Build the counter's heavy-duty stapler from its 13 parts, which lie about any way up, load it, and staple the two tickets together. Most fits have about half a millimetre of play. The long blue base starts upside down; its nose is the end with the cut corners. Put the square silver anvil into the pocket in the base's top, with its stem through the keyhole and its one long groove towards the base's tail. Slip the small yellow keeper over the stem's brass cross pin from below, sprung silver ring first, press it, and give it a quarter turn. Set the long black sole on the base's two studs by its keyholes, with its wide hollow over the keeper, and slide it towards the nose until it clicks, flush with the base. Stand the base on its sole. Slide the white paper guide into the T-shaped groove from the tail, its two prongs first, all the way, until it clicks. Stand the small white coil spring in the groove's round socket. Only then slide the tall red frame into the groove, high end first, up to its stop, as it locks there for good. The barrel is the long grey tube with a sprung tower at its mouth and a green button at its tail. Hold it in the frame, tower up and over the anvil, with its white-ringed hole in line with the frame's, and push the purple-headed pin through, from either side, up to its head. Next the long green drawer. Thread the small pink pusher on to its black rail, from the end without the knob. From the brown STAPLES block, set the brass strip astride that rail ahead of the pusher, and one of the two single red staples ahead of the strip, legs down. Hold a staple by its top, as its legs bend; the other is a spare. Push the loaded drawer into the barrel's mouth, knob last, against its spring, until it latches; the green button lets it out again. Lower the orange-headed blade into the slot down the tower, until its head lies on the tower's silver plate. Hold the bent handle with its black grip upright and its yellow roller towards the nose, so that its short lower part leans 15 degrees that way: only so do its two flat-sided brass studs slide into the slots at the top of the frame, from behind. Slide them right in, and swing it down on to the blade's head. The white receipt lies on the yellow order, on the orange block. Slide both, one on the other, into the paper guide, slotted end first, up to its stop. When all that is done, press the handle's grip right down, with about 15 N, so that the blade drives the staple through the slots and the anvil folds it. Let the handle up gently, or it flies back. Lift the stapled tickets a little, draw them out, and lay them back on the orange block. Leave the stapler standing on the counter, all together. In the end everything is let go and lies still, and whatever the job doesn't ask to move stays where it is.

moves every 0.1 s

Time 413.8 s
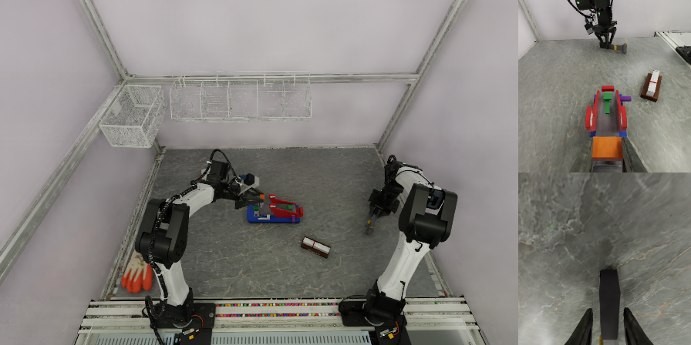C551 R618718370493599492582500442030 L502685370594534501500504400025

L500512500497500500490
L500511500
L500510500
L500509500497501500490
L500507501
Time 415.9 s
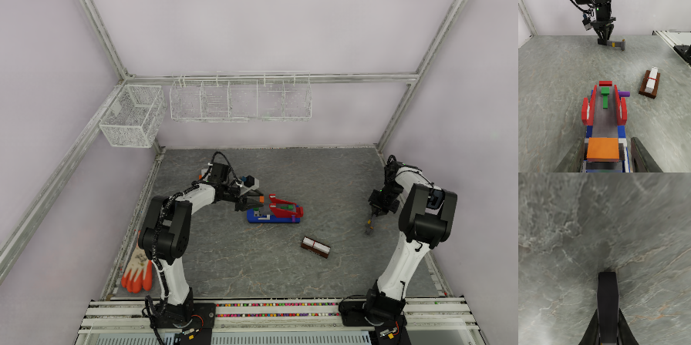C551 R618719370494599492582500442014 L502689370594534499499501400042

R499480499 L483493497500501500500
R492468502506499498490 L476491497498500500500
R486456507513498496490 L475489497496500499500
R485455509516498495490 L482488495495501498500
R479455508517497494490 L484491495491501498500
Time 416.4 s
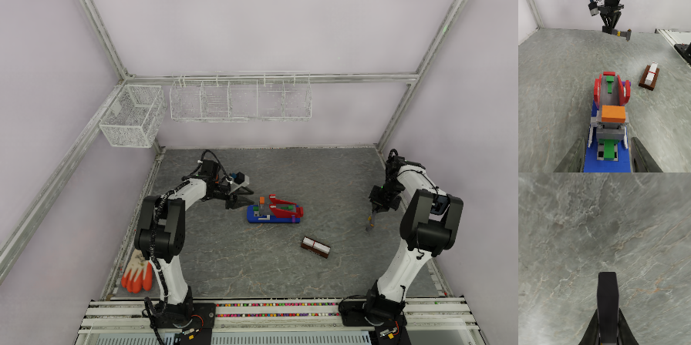C551 R615710369497600498582502443014 L493687372593537501502498400042

R477461507517497494490 L484494495487500498500
R477466505516497494490 L484496496485499498500
R475464507519497494490 L483499497483498498500
R475461509521497493490 L483500498482498498500
R477464510521497494490 L485500498483498497500
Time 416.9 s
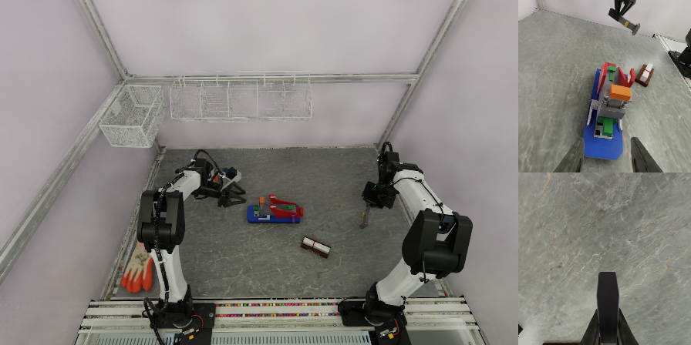C551 R603695368504598518587506450014 L485689374592538498507479402042

R476464512521497494490 L484502499482497497500
R474465512522498494490 L483502500482497497500
R475468513521498495490 L485501500483497497500
R472466513523498495490 L485501500482497497500
R472465514524498495490 L485500499481497498500
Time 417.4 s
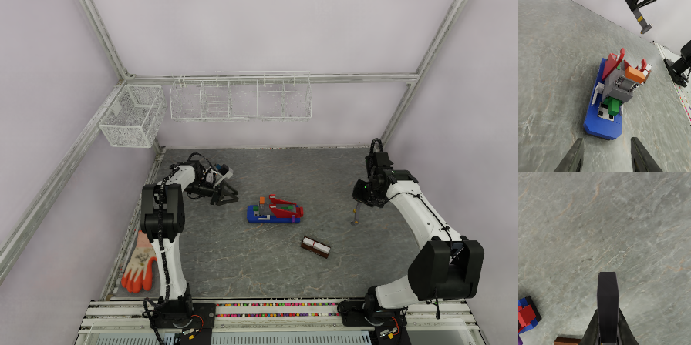C551 R591685368508593537590509458014 L477693378593538495512460409042

R474467514523499495490 L488499499483497498500
R472466515524499495490 L490499499486498498500
R470466516526499495490 L492498498488498498500
R473469515524500496490 L494498498490499498500
R471467515526499497490 L497497496493499499500
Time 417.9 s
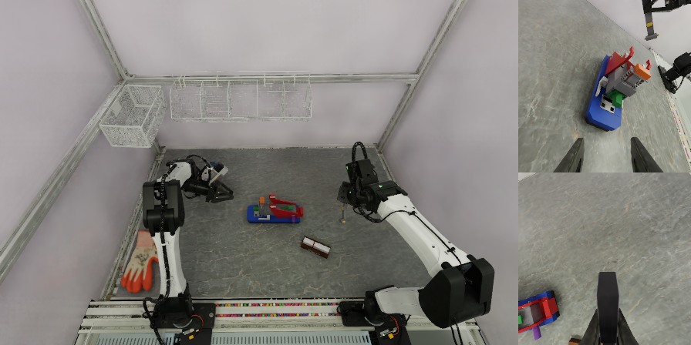C551 R578679368510583555594510468014 L472694380593536494515447416042

R469465516527499497490 L500496495495500499500
R472467515525499497490 L501496495497500499500
R468466516527499497490 L502496496
R467465516529500497490 L502496496
R471468514526501498490 L502496497
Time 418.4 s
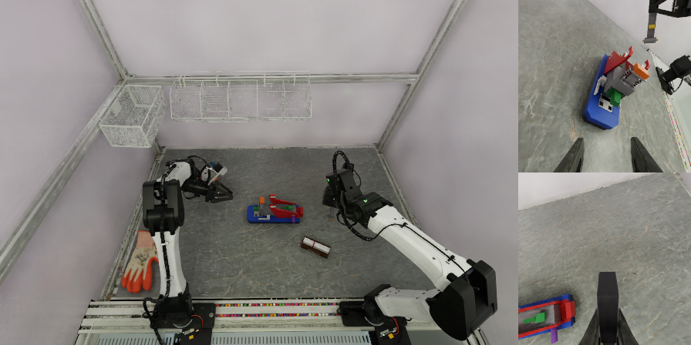C551 R566675368511571570597508477014 L472694379593536493515445418042

R468466514528500498490 L501497497
R467465514530500498490 L501497498
R472468513527500499490 L501497499
R467469512527499499490 L501498499
R465468513529500499490 L501498500
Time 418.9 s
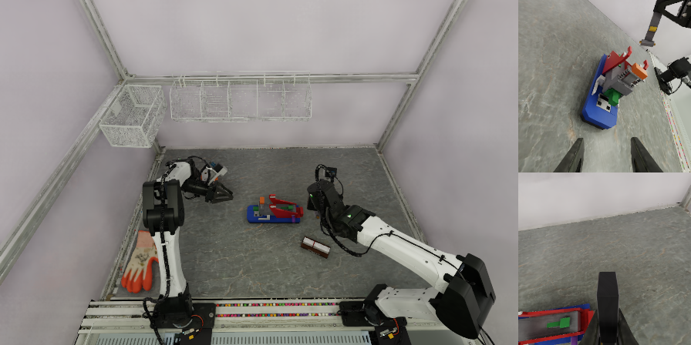C551 R552671368509553584599505487014 L472694379593536492515444418042

R470473512525501500490 L501498500
R465476510526500500490 L501498500
R464474510528500501490 L501498500
R470474509525501502490 L501498500
R465475507525499502490 L501498500
